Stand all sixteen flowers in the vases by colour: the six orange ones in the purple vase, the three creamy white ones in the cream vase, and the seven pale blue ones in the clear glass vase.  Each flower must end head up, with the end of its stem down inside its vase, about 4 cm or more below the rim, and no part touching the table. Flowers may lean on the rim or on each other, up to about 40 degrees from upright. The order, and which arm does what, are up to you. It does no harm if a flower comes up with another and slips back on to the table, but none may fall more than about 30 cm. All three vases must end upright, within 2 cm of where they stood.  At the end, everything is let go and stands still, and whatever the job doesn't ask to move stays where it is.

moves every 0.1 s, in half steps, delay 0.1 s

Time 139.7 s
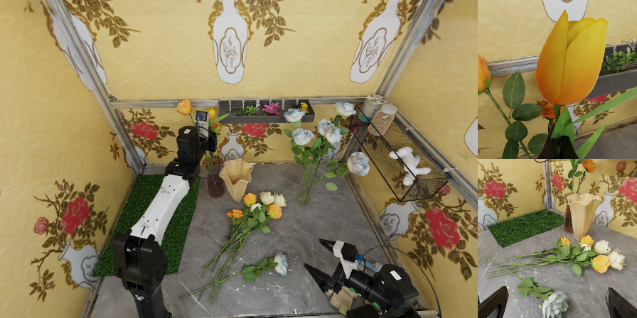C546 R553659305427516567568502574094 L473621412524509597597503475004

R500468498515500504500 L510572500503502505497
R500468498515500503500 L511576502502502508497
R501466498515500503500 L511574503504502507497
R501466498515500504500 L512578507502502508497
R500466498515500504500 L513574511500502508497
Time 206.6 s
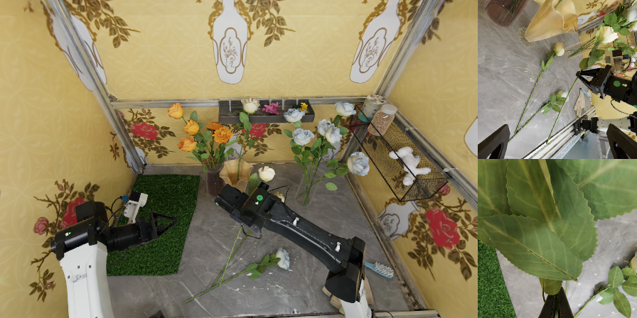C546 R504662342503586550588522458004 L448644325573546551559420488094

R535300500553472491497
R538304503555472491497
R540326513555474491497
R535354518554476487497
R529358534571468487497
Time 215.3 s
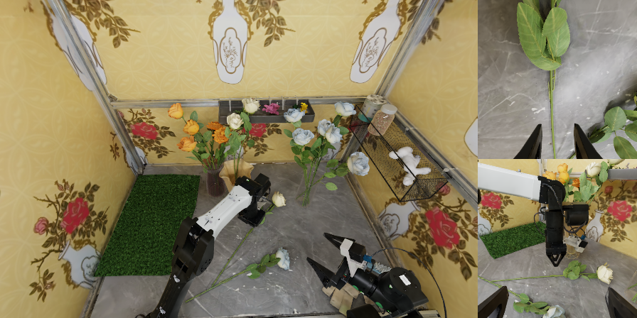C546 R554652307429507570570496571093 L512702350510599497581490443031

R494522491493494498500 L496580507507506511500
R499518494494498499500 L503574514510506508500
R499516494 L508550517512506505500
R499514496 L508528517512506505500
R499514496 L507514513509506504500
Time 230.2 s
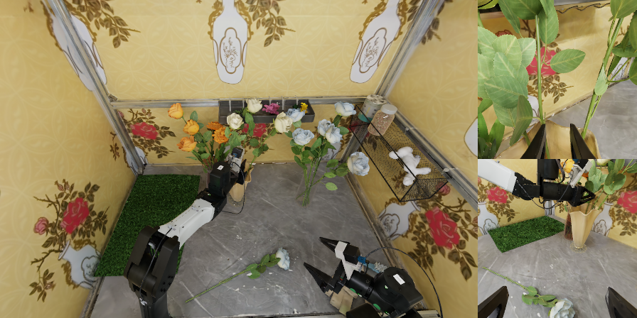C546 R550656303424513564565500576093 L504651397545513588588508454024

R464516538436584499500 L456432393511498495500
R473514558427612497500 L448414385512498491500
R467512557424622500500 L441420385508498490500
R469516551425624504500 L427452384480500478516
R482520545430620509500 L414482383455502466516
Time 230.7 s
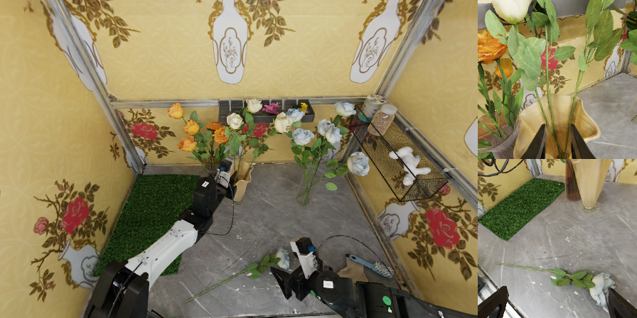C546 R529663302448552568585519549093 L494643376545511589589507454027

R480530527429610511491 L401502380434504456523
R468542514426600510491 L396518375422508451515
R462572505421594505476 L402536367414512449521
R455592494414590502481 L408546360409516446514
R453602485412586501472 L420540357409520446520
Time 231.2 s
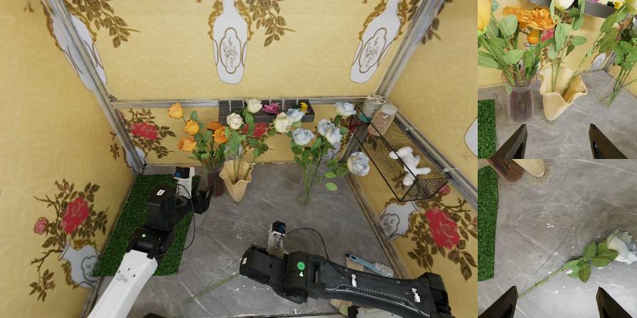C546 R513671311488582556594528479071 L469640356548528583586470460064

R450604479411584499481 L430522354414522443514
R461592474417576497477 L452510361427524446516
R471582472423568498486 L468508366434526448509
R489574470443548495491 L487508386446526455510
R500570473462532495500 L494504401458524461506
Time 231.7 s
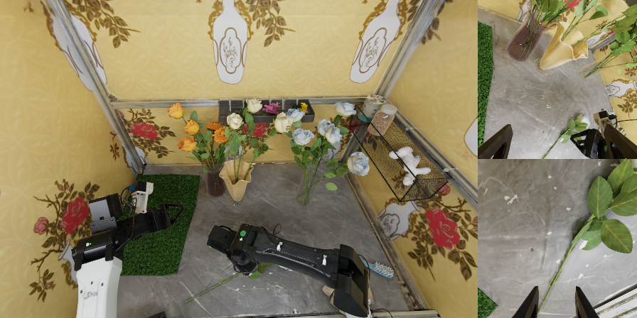C546 R499693313502599513571507430035 L447644336560546565571432483090

R508570475478518493500 L515496424475522473500
R513576485486510495500 L526488444489518482500
R514576490492506494500 L528482464497514488500
R511572495495504495500 L522480478502510491500
R508544500497504497500 L517480486503506495500
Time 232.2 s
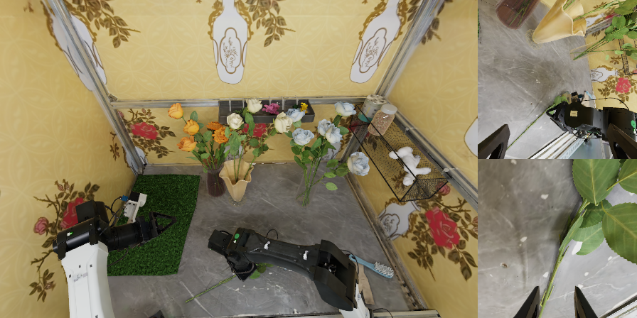C546 R498708310504600501565498424033 L446647327570548553561421490094

R510522500 L514482488503506495500
R510506500497504495500 L512482491503504495500
R516504498496504493500 L512482491503504495500
R519504495496502491500 L511482493503504495500
R519504495496502491500 L511484493503504495500
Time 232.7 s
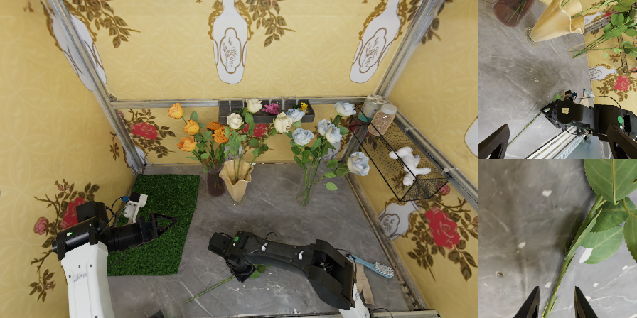C546 R497711311501600501564500424033 L447647326571548552561421490094

R521504495496502491500 L511484493503504495500
R521504495496502491500 L511484493503504495500
R521504495496502491500 L511484493503504495500
R523504494496502491500 L511484493503504495500
R523504494495502489500 L511484493503502495500
R523504494495502489500 L511484493503502495500
R523504494495502489500 L511484493503502495500
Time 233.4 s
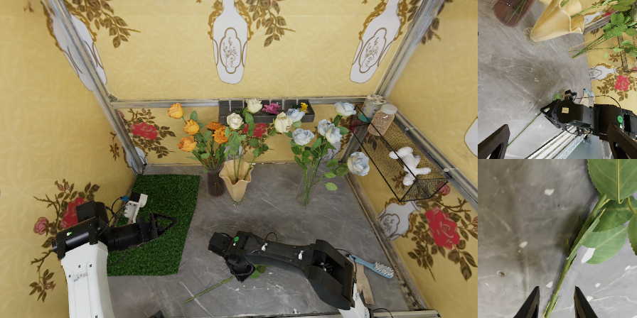C546 R497711311501600502564501424033 L447647326571548552561421489094

R523504494495502489500 L511484493503502495500
R523504494495502489500 L511484493503502495500
R523504494495502489500 L511484493503502495500
R523504494495502489500 L511484493503502495500
R521502495496502491500 L509486494
R517502496496502493500 L507490494
R512500499497502495500 L505492495
R510500500 L503494495
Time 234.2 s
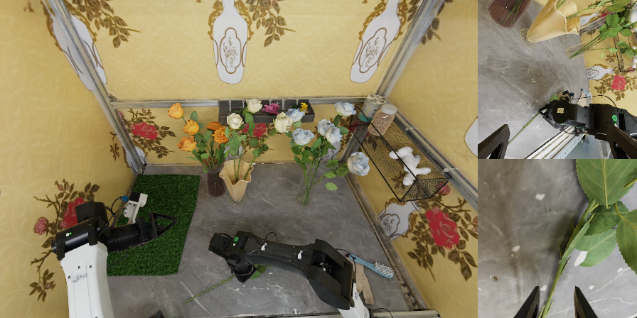C546 R498712310504600500564498423033 L447645326572546552559420488094

R508500500 L503494495
R506498501 L503496497
R504498501 L503496497
R504498501 L501496498
R503508503 L501496498
R504516507 L501496498
R504522507 L503496497
R501524506 L503496497
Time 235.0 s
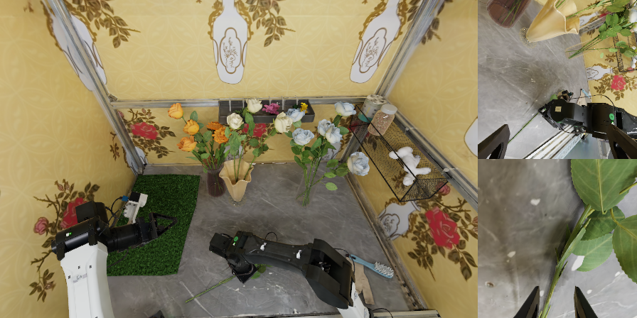C546 R499713310506600499564496423033 L448645326572546552559420488094

R501526504 L503496497
R499526502 L501496498
R499526502 L501496498
R499526502 L501496498
R499518502 L503496497
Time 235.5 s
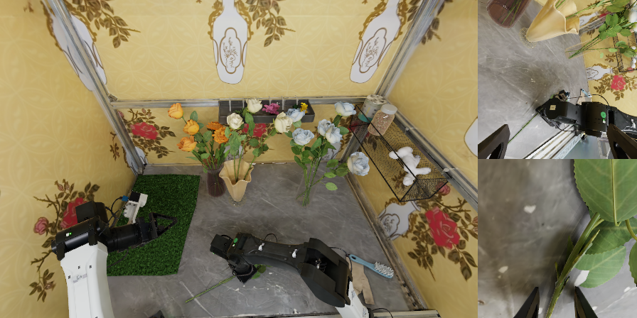C546 R500717311506600499563495423033 L448645326572546552559420488094

R499518502 L503496497
R499518502500502502467 L501496498
R499518502500502502467
R504518499500500498488
R500518502
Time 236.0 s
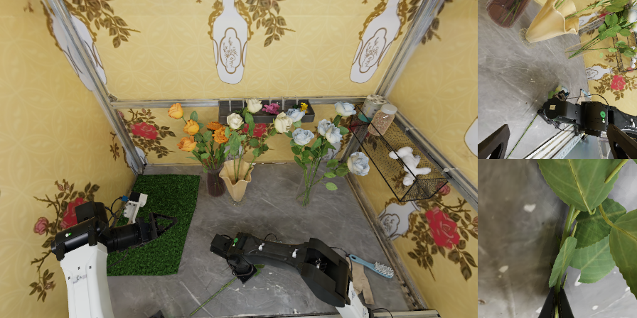C546 R500717311506600499563496422004 L448645325572546552559420488094

R500516502
R501516504
R500518502
R500518502
R500518502
R501518504
R500518502
R500518502
R500518502
R500518502
R524502513503500495497
R547488526506500490497
R565460540508498484497
R581430553513498478497
R573396556516496473497
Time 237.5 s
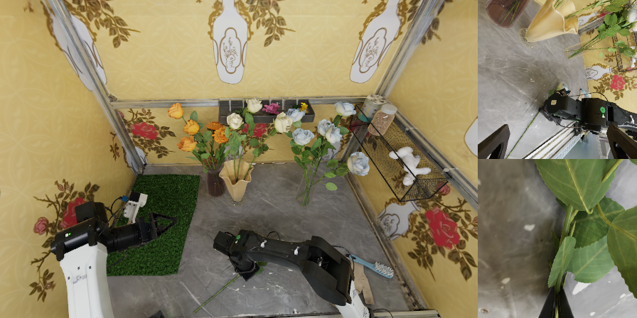C546 R504717313508600498561493421004 L448645325572545552559420488094

R557368556518494473497
R550348552523490476497
R562346545523488474497
R583338538531482474497
R591322538538478478497
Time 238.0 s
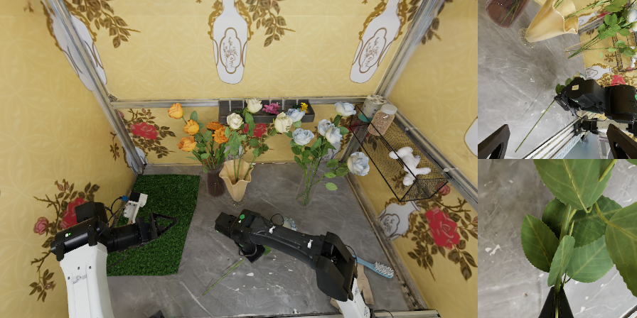C546 R511694325521597511562495422004 L448645325572545552559420488094

R594304541550472486497
R591298546560468492497
R590300548564466491497
R587306553567466486497
R586310559567468478497
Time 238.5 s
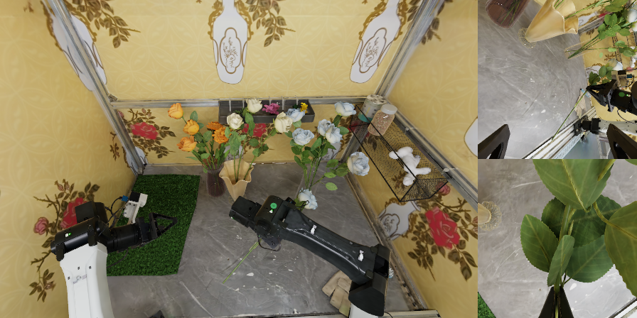C546 R523663330519590540573515434004 L448645325572545552559420488094

R587314563565472472497
R593316570564478458497
R598316573563486448497
R606320579559496436497
R610326582553504430497
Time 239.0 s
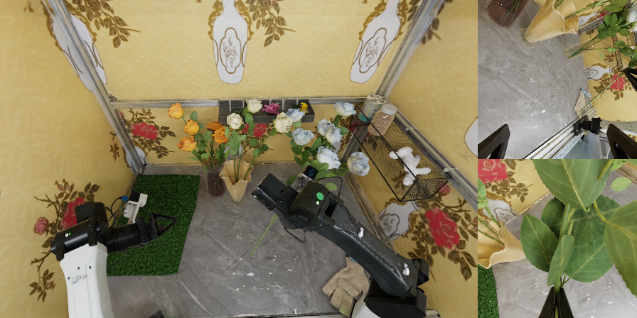C546 R537632342522566572585523452004 L448645325572545552559420488094

R610338589549508431497
R608350589546506433497
R603348592555496439497
R598330591569484446497
R592326601571478462497
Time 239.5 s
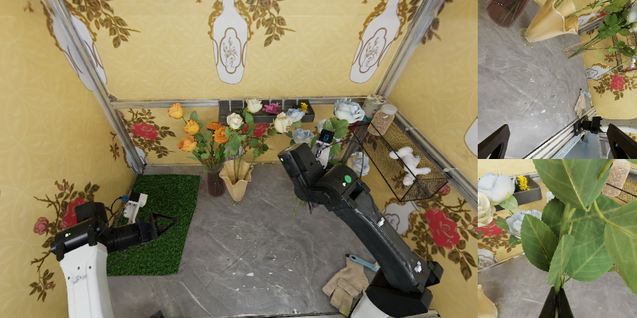C546 R556613360543536583589498455004 L448645325572545552559420488094

R587322623573474472497
R574360636557478480497
R549398634540478486497
R509430605527478491497
R491448580518478498497
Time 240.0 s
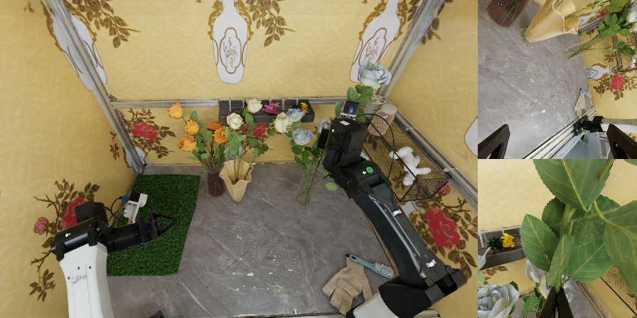C546 R576600384542511590591494458004 L448645325572545552559420488094

R490450537516484500497
R498442509519490504497
R500446492517494504497
R500446490517496504497
R502446489517496504497
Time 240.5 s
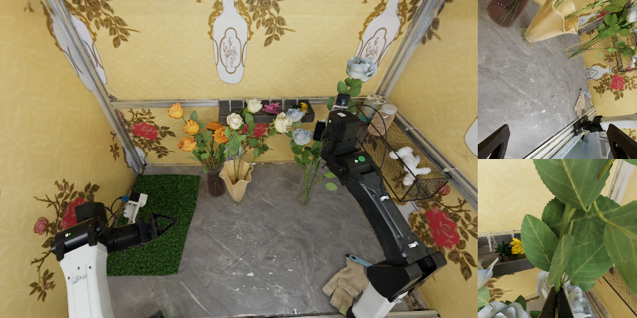C546 R574600392536511593593492465004 L448645325572545552559420488094

R503450489517498502497
R502454489515498503497
R503454489515498503497
R502454489515498503497
R503454489515498503497
R502454489515498503497
R502454491515498503497
R502454489515498503497
R502454489515498503497
R502454491515498503497
R502454491515498503497
R502454489515498503497
R502456491515498503497
R502458491515498503497
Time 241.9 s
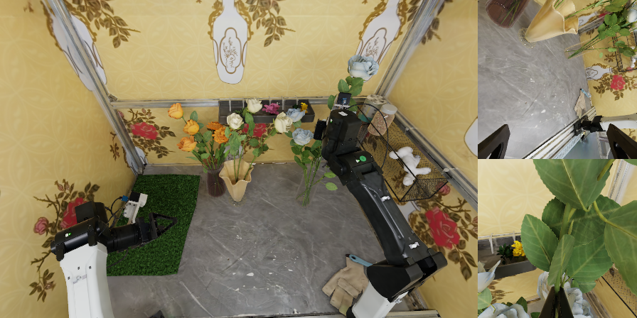C546 R574599392535510593593493465004 L448645325572545552559420488094

R502458491515496503497
R502458491515496503497
R502458491515498503497
R504458491515498503497
R504458491515498503497
R502458491515498503497
R503482495517498502497
R504508499517498502497
R505542505519498502497
R507542504526498504497
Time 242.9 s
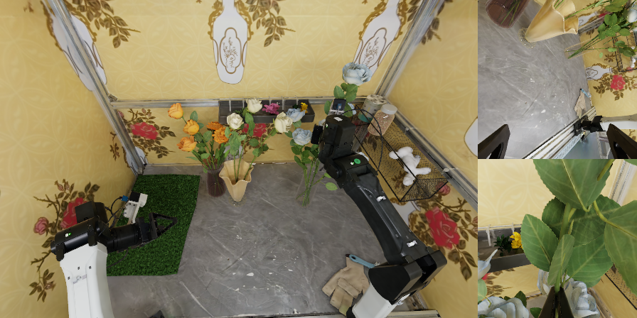C546 R574608394535513593593490466004 L448645325572545552559420488094

R510522498531498507497
R509500496535498510497
R510486491536498512497
R512488489534498512497
R511502487529500511497
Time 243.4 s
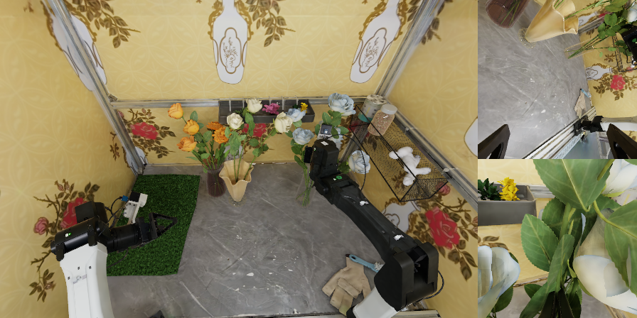C546 R574632396535516592594488467004 L448645325572545552559420488094

R509516487526500512497
R507530488524500513497
R507536488524500513497
R506532490524500515497
R505532495524500513497
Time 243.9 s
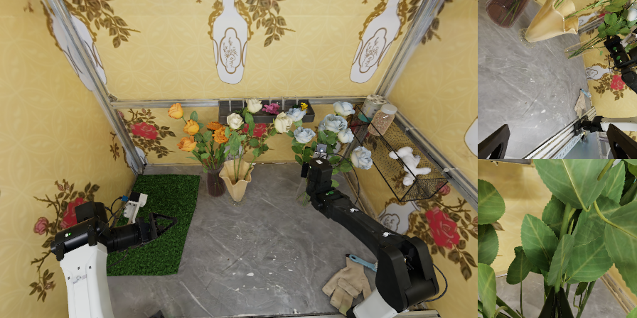C546 R575653394534518592594490467004 L448645325572545552559420488094

R504526499521500511497
R503524503519500510497
R503500505516500508521
R501482504516500508521
R501466504518500508515
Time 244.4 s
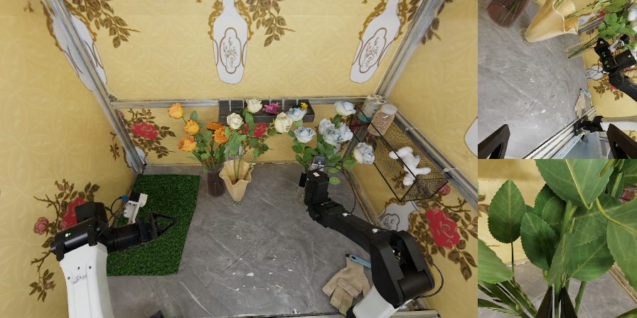C546 R576663393534518592594492467016 L448645325572545552559420488094

R501464504518500506500
R501466504518500506500
R500468502516500506500
R492464477515500504500
R485460454514500505500
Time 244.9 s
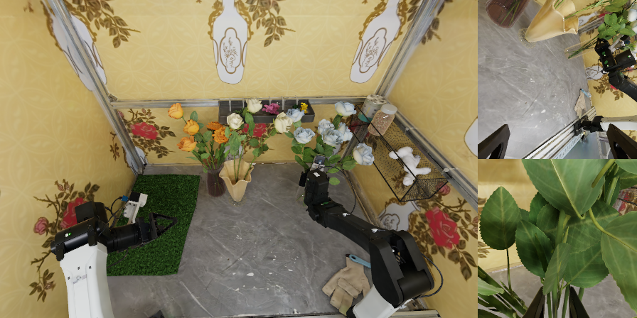C546 R576662393534517592594493466023 L448645325572545552559420488094

R476448419515500504500
R466422395520502507500
R465414381520504507500
R471422381518506508500
R476438376514508507536
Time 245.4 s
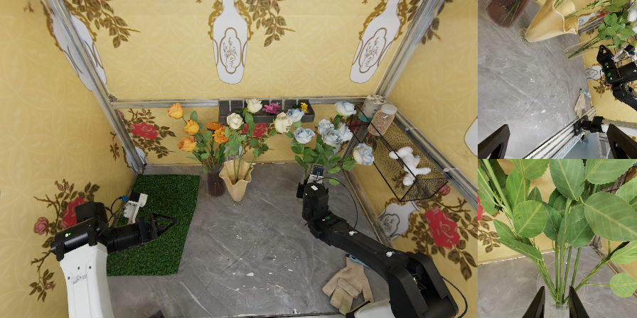C546 R568658376531516594595493469023 L448645325572545552559420488094

R477450372510510506536
R481454379510510506540
R488456390508512506523
R501468411507512504525
R505474429505512503514
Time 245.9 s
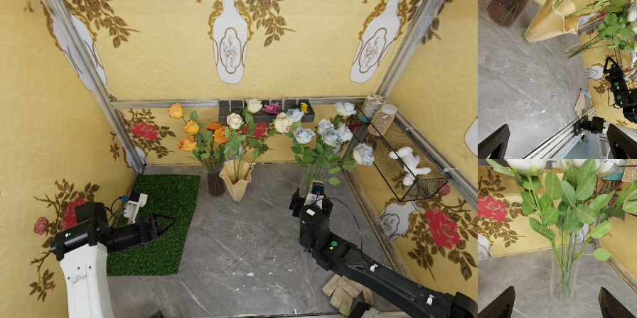C546 R559650354529513595596495471084 L448645325572545552559420488094

R514482455505512503507
R516484473505512505500
R517482486508510506500
R512478491510506508500
R508476492511504510500
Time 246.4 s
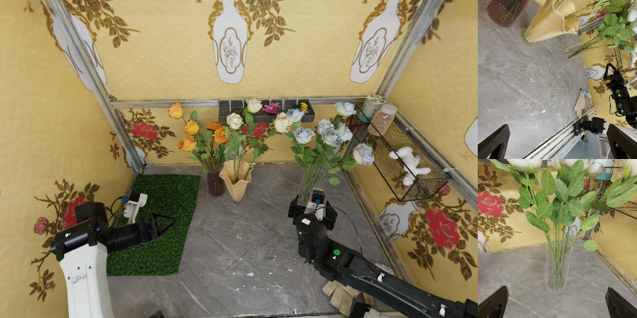C546 R559651347534514593594492467094 L448645325572545552559420488094

R506476492511502510500
R506476492511502510500
R506476492511502510500
R506476492511502510500
R506476492511502510500
R505476495509502510500
R503482497508502506500
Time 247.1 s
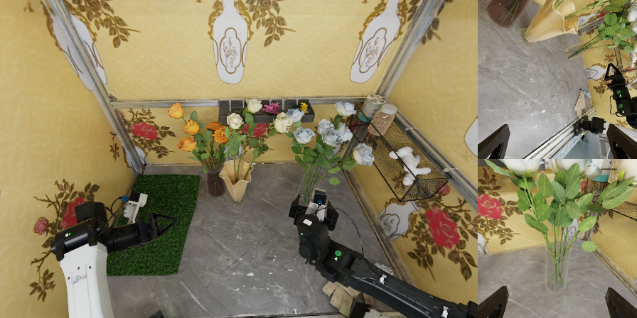C546 R560649347534512593594494467094 L448645325572545552559420488094

R500490500
R498492500
R498496500
hold
hold
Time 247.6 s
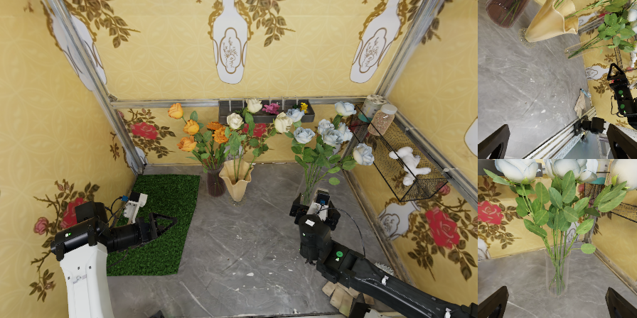C546 R560648346534511593594497466094 L448645325572545552559420488094

hold
hold
hold
hold
hold
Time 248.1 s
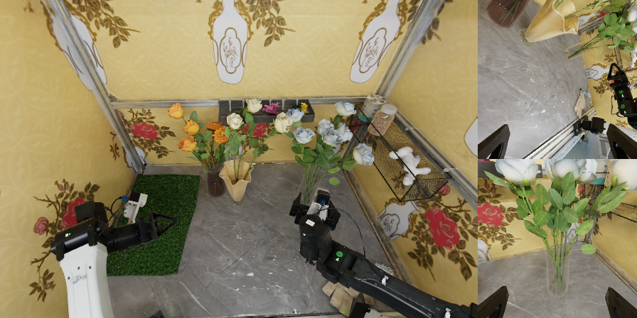C546 R560647346534511593594498466094 L448645325572545552559420488094

hold
hold
hold
hold
hold
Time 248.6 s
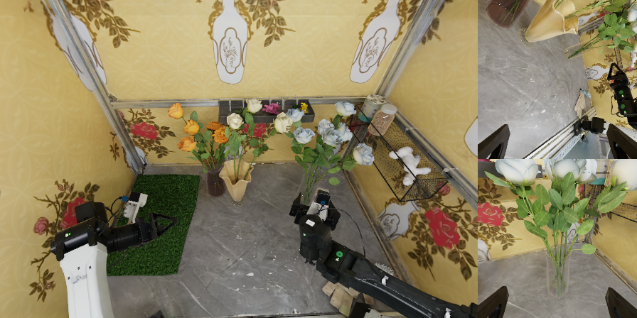C546 R560647346534511593594498466094 L448645325572545552559420488094

hold
hold
hold
hold
hold
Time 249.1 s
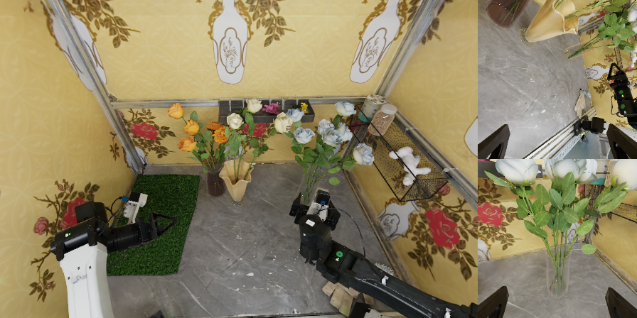C546 R560647346534511593594498466094 L448645325572545552559420488094

done
